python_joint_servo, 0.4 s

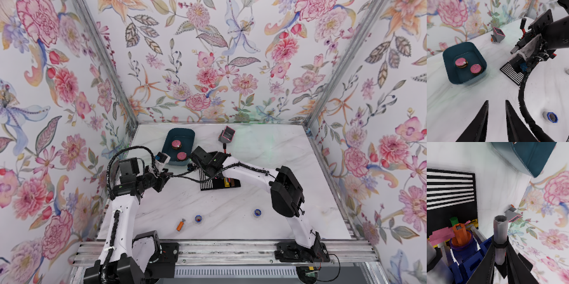R joints 56 125 105 -44 41 -54, 374 58 139, 73 -9 -68, 68 22 70, 17. L joints 14 55 40 -34 41 37, 270 258 186, 64 -51 -57, -62 -78 0, 28. Camera -124 71 882, 63 -1 -77, 0 -100 1
right.servo_j([0.975, 2.179, 1.839, -0.772, 0.709, -0.951])
right.gripper.move(0.017)
left.servo_j([0.244, 0.966, 0.706, -0.598, 0.716, 0.648])
left.gripper.move(0.028)

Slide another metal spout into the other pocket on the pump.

right.servo_j([0.975, 2.185, 1.827, -0.754, 0.707, -0.949])
right.gripper.move(0.000)
left.gripper.move(0.029)
